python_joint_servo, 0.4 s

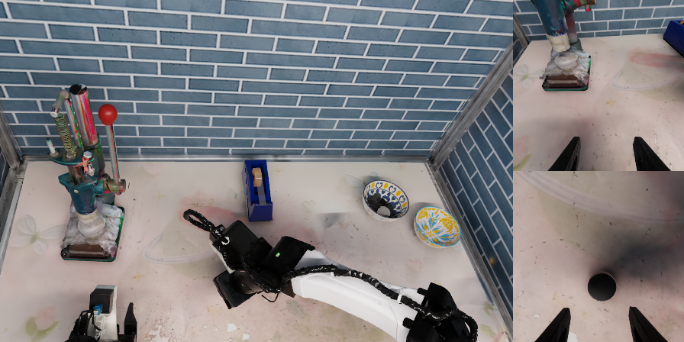R joints 49 132 110 -47 6 15, 367 75 53, 31 19 -93, 52 -86 0, 56. L joints 6 58 9 25 12 4, 307 302 103, 91 -11 -39, -12 -99 1, 52. Camera 3 194 888, 61 -19 -77, -12 -98 14
right.servo_j([0.850, 2.295, 1.913, -0.828, 0.105, 0.268])
right.gripper.move(0.056)
left.servo_j([0.100, 1.006, 0.159, 0.439, 0.203, 0.078])
left.gripper.move(0.052)

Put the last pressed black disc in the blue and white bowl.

right.servo_j([0.840, 2.343, 1.903, -0.769, 0.103, 0.264])
